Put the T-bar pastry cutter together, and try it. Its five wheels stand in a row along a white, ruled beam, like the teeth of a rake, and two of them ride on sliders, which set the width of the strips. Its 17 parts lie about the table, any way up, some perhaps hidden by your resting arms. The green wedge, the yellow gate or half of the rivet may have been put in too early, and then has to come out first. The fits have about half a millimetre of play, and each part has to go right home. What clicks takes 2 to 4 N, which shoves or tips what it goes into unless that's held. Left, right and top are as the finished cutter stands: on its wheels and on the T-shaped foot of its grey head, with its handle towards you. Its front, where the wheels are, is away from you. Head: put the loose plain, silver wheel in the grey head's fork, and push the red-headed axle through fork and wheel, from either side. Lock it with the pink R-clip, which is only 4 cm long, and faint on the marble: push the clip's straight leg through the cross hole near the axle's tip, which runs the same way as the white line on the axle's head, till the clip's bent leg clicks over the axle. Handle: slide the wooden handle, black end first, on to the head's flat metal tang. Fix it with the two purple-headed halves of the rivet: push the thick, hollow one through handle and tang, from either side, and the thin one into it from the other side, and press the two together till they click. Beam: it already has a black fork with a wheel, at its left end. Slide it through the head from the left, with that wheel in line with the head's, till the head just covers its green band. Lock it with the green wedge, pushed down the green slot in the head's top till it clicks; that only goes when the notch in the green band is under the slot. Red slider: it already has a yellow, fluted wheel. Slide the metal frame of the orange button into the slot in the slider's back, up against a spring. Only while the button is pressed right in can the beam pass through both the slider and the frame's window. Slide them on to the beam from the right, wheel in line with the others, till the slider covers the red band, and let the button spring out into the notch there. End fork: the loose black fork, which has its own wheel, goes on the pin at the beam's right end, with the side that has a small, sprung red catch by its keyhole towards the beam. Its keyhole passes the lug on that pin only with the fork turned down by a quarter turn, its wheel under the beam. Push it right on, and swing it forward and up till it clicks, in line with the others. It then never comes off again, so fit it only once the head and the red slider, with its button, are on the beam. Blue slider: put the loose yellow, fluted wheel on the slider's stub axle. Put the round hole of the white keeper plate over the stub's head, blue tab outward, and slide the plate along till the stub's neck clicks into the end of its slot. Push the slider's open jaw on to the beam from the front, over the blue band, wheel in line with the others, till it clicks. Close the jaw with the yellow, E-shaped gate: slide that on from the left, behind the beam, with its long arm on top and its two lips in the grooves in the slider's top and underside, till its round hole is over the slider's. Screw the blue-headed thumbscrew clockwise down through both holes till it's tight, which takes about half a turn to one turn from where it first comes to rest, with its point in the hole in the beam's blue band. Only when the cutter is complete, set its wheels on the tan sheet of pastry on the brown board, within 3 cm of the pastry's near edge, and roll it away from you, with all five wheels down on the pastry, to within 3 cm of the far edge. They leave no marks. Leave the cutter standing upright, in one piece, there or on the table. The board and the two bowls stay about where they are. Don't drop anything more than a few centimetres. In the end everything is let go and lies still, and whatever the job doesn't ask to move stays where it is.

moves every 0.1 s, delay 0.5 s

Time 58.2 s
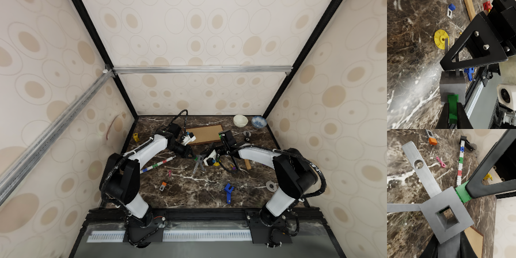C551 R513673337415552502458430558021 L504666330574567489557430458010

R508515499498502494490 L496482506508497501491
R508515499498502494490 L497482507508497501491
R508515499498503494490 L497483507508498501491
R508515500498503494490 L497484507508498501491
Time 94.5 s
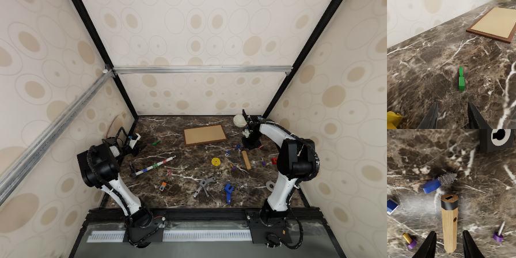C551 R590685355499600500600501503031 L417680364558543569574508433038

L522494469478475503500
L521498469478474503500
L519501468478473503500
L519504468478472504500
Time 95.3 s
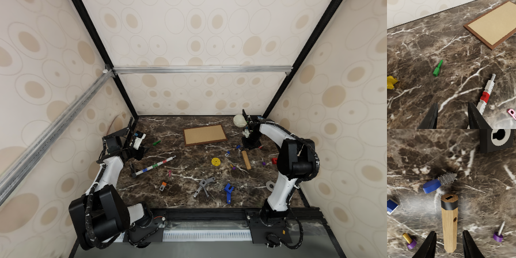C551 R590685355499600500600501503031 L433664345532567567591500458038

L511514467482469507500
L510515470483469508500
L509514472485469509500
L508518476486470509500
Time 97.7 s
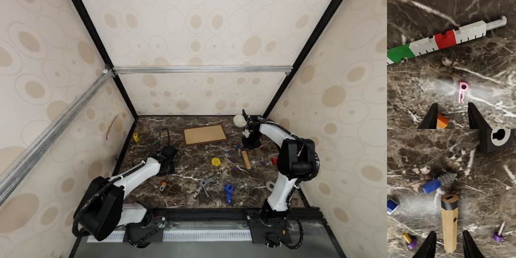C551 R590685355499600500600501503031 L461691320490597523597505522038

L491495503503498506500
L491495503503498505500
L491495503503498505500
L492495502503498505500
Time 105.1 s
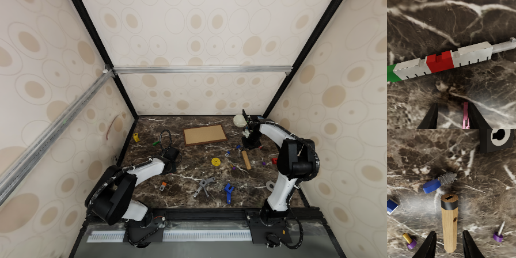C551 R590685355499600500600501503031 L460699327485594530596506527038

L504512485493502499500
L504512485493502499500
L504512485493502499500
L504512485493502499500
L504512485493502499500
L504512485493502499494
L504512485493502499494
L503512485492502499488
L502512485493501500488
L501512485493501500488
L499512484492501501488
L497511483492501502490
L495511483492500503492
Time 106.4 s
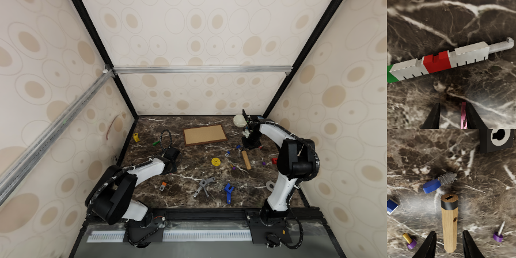C551 R590685355499600500600501503031 L461699327487594531596505526028

L493511482492500504494
L492511481491500504495
L492511481491500504500
L492511481491500504500
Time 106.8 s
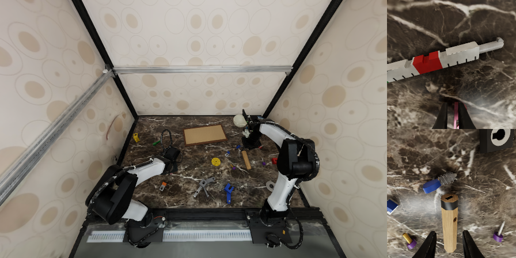C551 R590685355499600500600501503031 L463699328491594532597501525010

L492511481491500504500
L492511481491500504504
L492511481491500504500
L492511481491500504500
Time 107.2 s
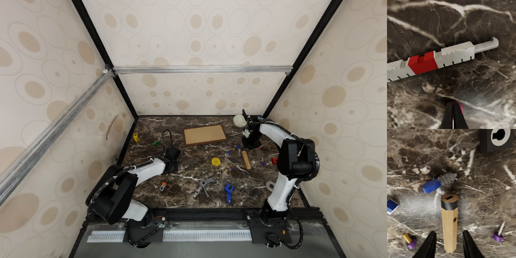C551 R590685355499600500600501503031 L464699328491594532597501524003

L492511481491500504500
L492511481491500504500
L492511481491500504500
L492511481491500504500
L492511481491500504500
L492511481491500504500
L492511481491500504500
L492511481491500504500
L493511481491500504500
L492511481491500504500
L492511481491500504500
L492511481491500504536
L492511481491500504536
L494511482492500504521
L497511482491501502500
L497511482491501501500
L496511482492501501500
L497511482491501501500
L497511482492501501500
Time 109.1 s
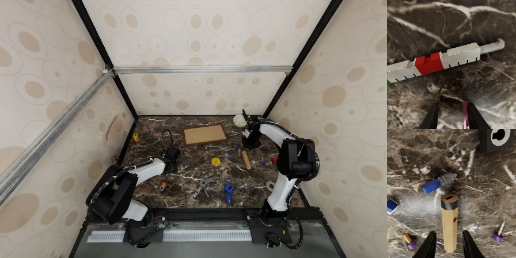C551 R590685355499600500600501503031 L462699328488594532597504525038

L497511482491501501500
L497511482491501501500
L497511482492501501500
L497511482492501501500
L497511482492501501500
L497511482491501501500
L497511482492501501500
L497511482491501501500
L497511482491501501500
L497511482492501501500
L497511482492501501500
L496503481491501501500
L494495480491501501500
L493487480491501501500
L492479480492501502500
L493472487495501501500
L495465496
L496463500
L495464499
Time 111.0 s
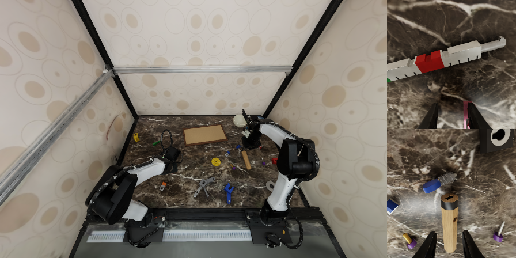C551 R590685355500600500600501503031 L462699325488595528597504525038

L496473498
L497481498
L499487499
L500488501
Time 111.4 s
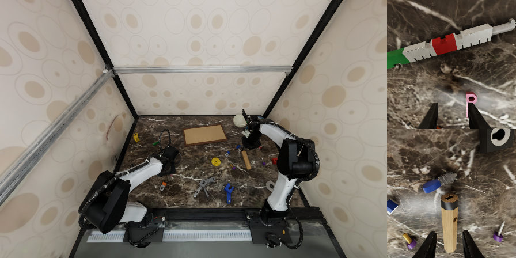C551 R590685355500600500600501503031 L460692322488596524597506524038

L501488504
L501488505503500499500
L501488505503500499500
L501488505504500499500
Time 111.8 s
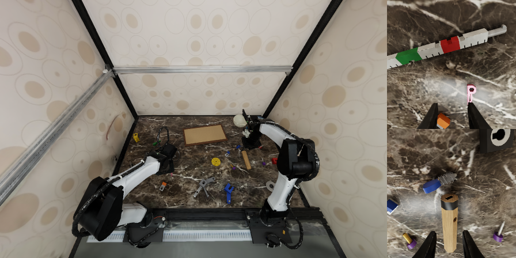C551 R590685355500600500600501503031 L459689321487597522597507524038

L501488505504500499500
L501488505503500499500
L501488505503500499500
L501488505504500499500
L501488505504500499500
L507491505503502497500
L518497504503505493500
L523500504503506491500
L519500503502505492500
L513498503502504495500
L508496504502503497500
L506495503502502498500
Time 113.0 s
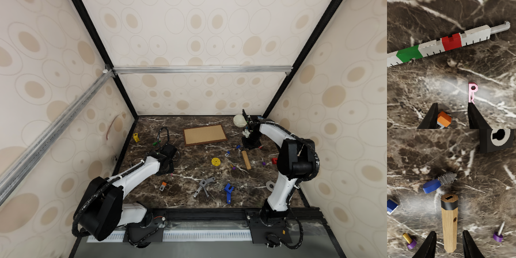C551 R590685355500600500600501503031 L459689321488597521597506524038

L505495502502502499500
L504495502502502499500
L504495502502502499500
L504495502
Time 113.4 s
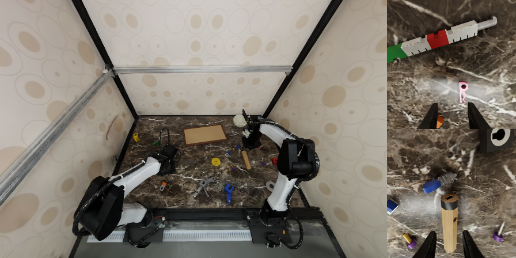C551 R590685355500600500600501503031 L463690321494597522598501521038

L504495502
L504495502
L504495502
L503495503
L502495503
L501495503
L501495503
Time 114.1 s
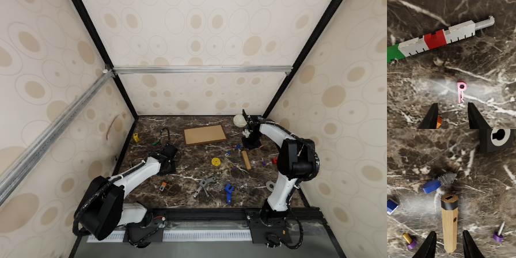C551 R590685355500600500600501503031 L463690321495597522598501520038

L501495503
L504492502502497499500
L508490502502494499500
L509492502502492499500
L508495504502491499500
L504499504501491500500
L501502504501492501500
L499504506501494502500
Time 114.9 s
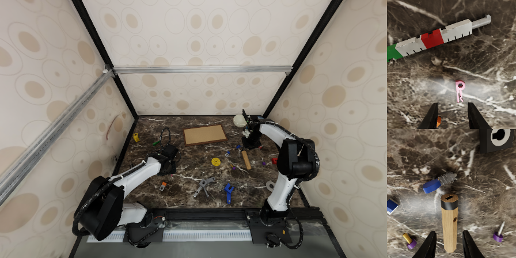C551 R590685355500600500600501503031 L465690320496597522598500519038

L498502507502496502500
L498501507502497502500
L498499506502497501500
L497499505502497501500
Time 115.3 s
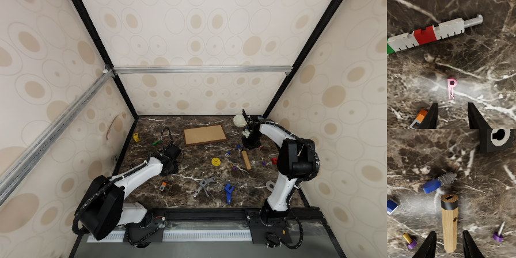C551 R590685355500600500600501503031 L467690320496597522597498525038

L497499504502497502500
L497499504501497502500
L497499503501497502500
L496499503501497502500
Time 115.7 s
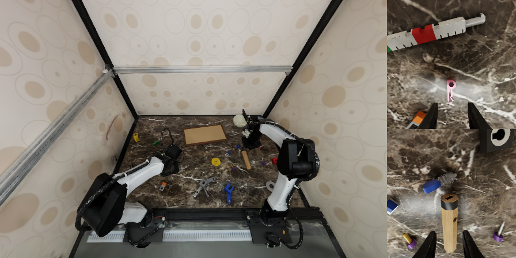C551 R590685355500600500600501503031 L468691321496597522597498526038

L496499503501497502500
L497499503501498502500
L497499503501498502500
L497499503501498502500
L496499503501498502500
L496499503501498502500
L496507505501498502500
L496513507502498502500
L496515507502498503500
L496516506501498502500
L496513507
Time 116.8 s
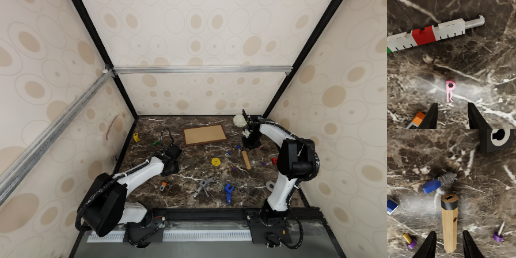C551 R590685355500600500600501503031 L468691321496597523596498526038

L496512506
L495511505
L494511505
L494508504
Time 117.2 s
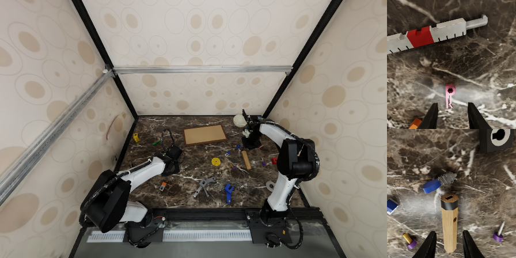C551 R590685355500600500600501503031 L468694322495597523596499527038

L495509503
L495509503
L495508502
L494506501
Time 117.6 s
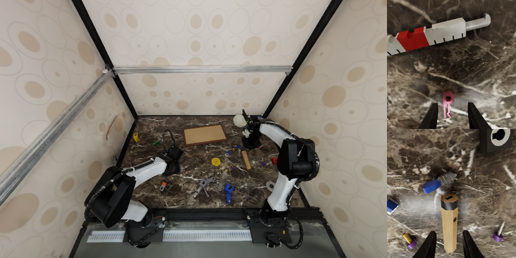C551 R590685355500600500600501503031 L468697323495597524596498527038

L494504501
L494503501
L494503500
L494503500
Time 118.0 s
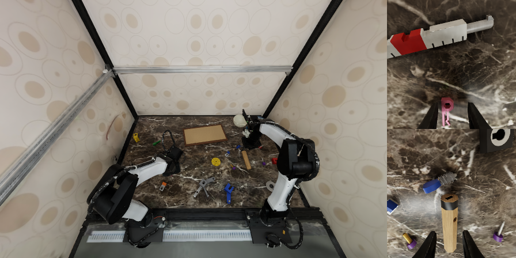C551 R590685355500600500600501503031 L468699324495597524596498527038

L494503499
L494503500
L494503500
L494503499
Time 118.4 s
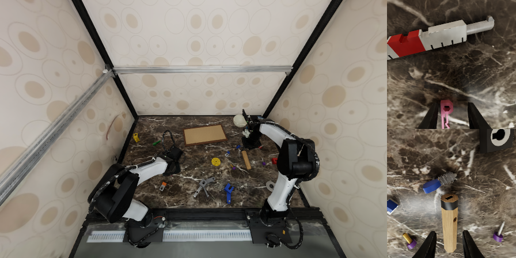C551 R590685355500600500600501503031 L468699324495597525596498527038

L494503500
L494503500
L494503500
L493504500
L492505499
L493504499
L494503499
L495502500
L496502500
L496502500
L496502500
L496502499
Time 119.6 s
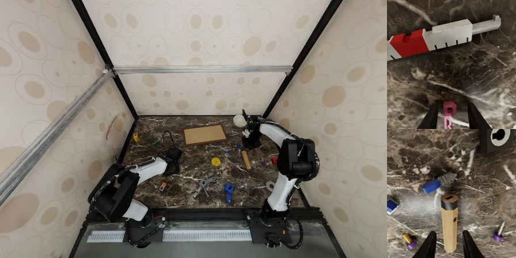C551 R590685355500600500600501503031 L467700324495597524596498528038

L496502499
L496502499
L496502499
L496502499
L496501500
L497501500
L498501500
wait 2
L499501500500500501494
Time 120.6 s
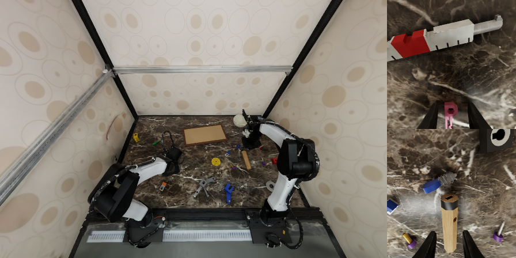C551 R590685355500600500600501503031 L467700324495597524596498528038

L499501499500500501494
L499501499500500501488
L500501499500500500488
L500501499499500500488
L501501499499500500488
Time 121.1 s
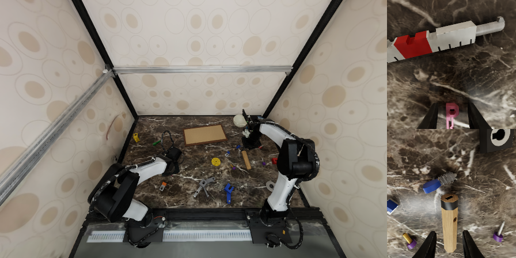C551 R590685355500600500600501503031 L466700324494597524596499528036

L501501499499500500490
L502501499499500499492
L502501499499500499492
L502501499499500499495
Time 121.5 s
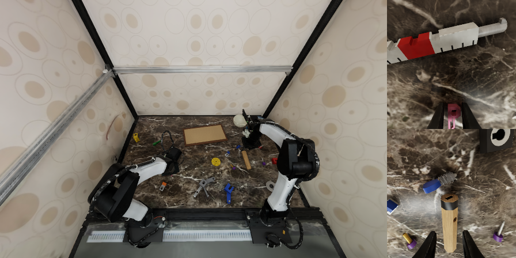C551 R590685355500600500600501503031 L466700325493597525596500528019

L502501499499500499504
L502501499
L502501499
L502501499
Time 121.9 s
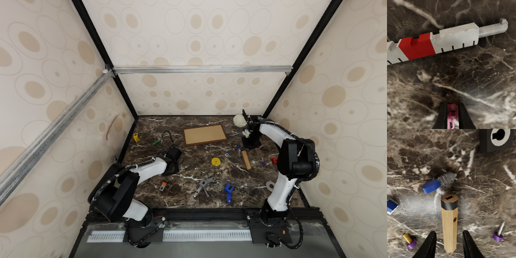C551 R590685355500600500600501503031 L466700325493597525596500528014

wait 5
L502493499
L502486499
L502479500
L502474501
L501470502
L500468502503500500500
L499475501
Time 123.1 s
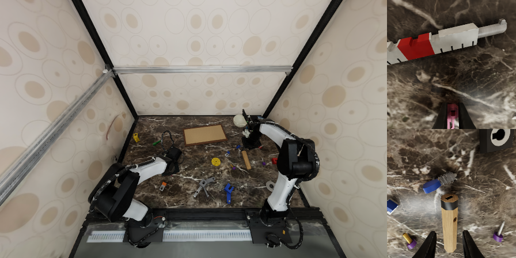C551 R590685355500600500600501503031 L466700324494597523596500528014

L499482501
L498488500
L499489502
L500489503503500500500
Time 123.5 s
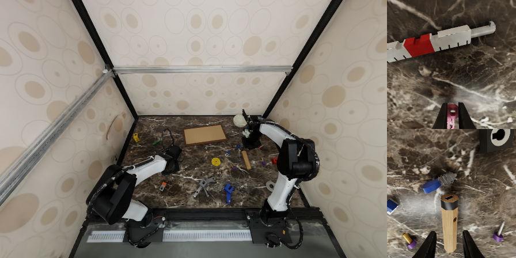C551 R590685355500600500600501503031 L467695325494597522596500528014

L500489504504500500500
L501488504504500500500
L500488504504499500500
L500488504504499500500
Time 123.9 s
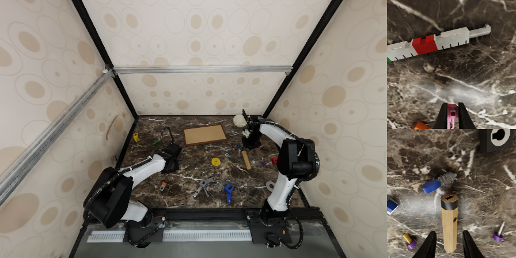C551 R590685355500600500600501503031 L466693324493597521596500528014

L501488505504499500500
L501488505504500500500
L501488505504500500500
L501489505504500500500
L501489505504500500500
L511485507504504500500
L521482509504508499500
L534479512504513499500
L540480511504516500500
L536483509503516501500
L536483508502517501500
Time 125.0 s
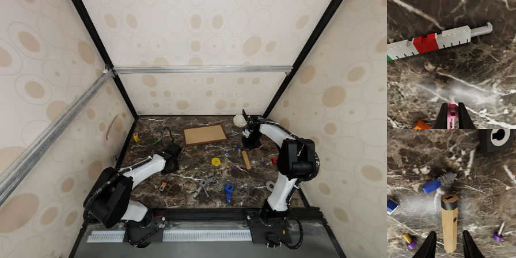C551 R590685355500600500600501503031 L467693324493598521596501528014

L537483508502518501500
L535484508502517501500
L537485508502518501500
L539486508502518501500
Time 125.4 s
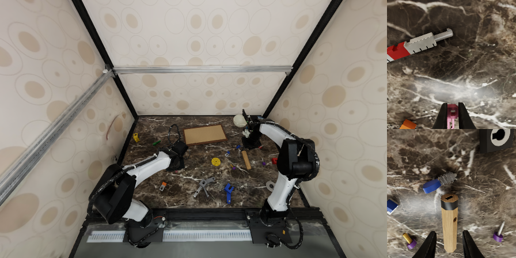C551 R590685355500600500600501503031 L479689327498597524599498514014

L535487507502517501500
L538490507502518500500
L539492507502519500500
L536493507502517500500
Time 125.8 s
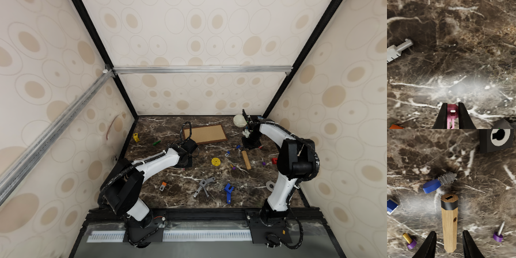C551 R590685355500600500600501503031 L490686330502597524600499497014

L534502506503516500500
L529508505503514500500
L526512506503513500500
L524508508504511498500
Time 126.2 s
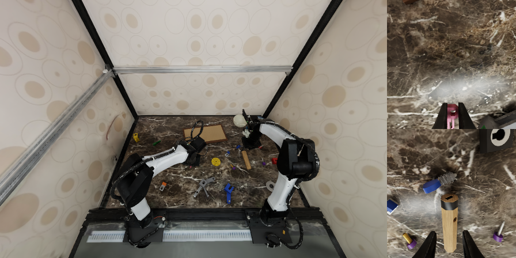C551 R590685355500600500600501503031 L502685333505597523598499481014

L519504508505508497500
L515501508505505496500
L512502507505503497500
L509503505504503498500
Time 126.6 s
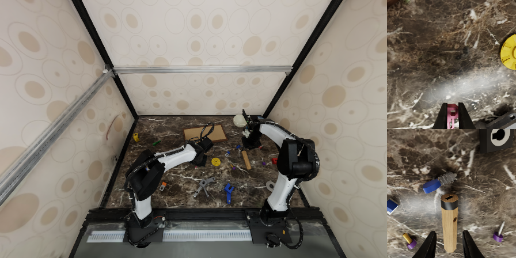C551 R590685355500600500600501503031 L510691333506598520594501467014

L506504503503502499500
L505504501503502499500
L504505501503502499500
L504505500503502499500
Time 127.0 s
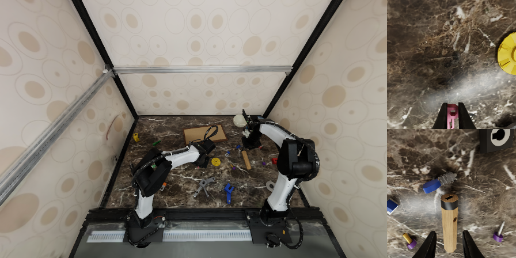C551 R590685355500600500600501503031 L513694334509597521593500463014

L504504501503502499500
L504500501503502499500
L505498501503502499500
L504496501503502499500
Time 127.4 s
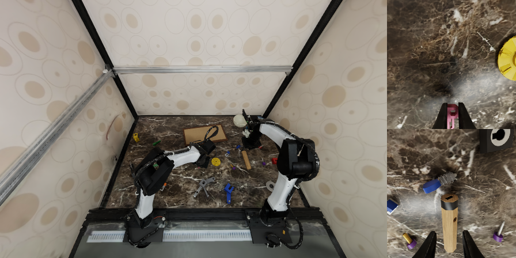C551 R590685355500600500600501503031 L514697335509597521593499462014

L504496501502502500500
L503497500
L503496500
L503495500
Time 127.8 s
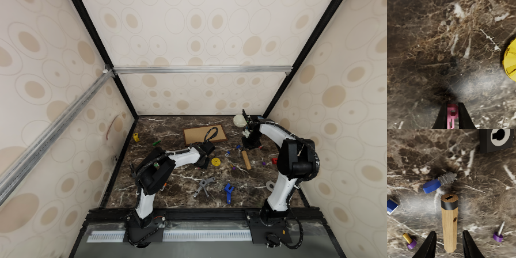C551 R590685355500600500600501503031 L514699335510597522593499462014

L504495500503502499500
L504495500503502499500
L503495500503502499500
L503495500
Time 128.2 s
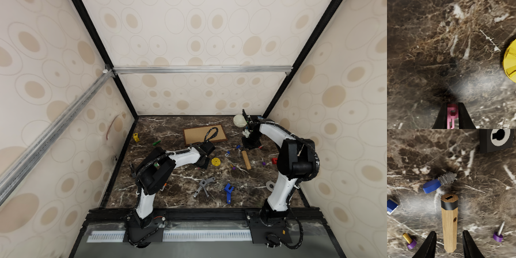C551 R590685355500600500600501503031 L514699335510597522592499462014

L504494501
L504493501
L504493501
L504495501
L504497501
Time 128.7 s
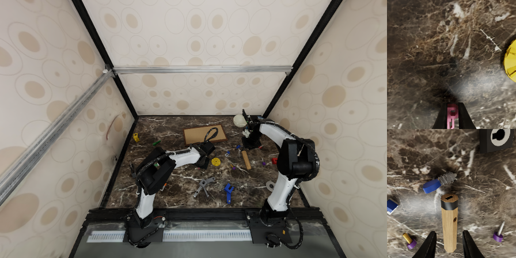C551 R590685355500600500600501503031 L514699335510597522592499462014

L504499501
L504501500
L503503500
L503503500
L504501501
L503501500
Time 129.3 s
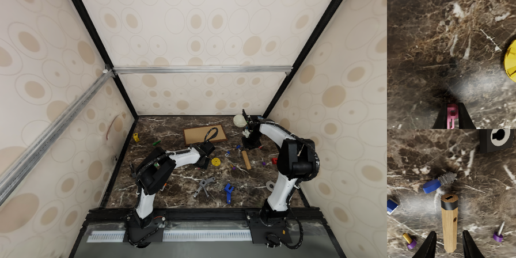C551 R590685355500600500600501503031 L514700335510597522592499462014

L502501499
L502501499
L502501499
L502501499
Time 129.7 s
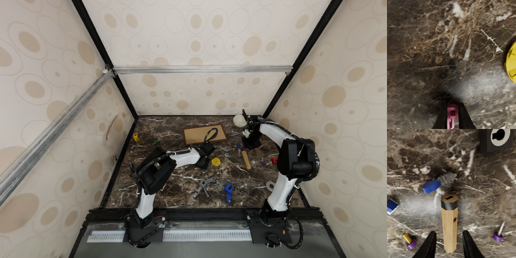C551 R590685355500600500600501503031 L514700335511597523592499462014

L502501499
L502501499
L501501499
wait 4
L499501499500500501514
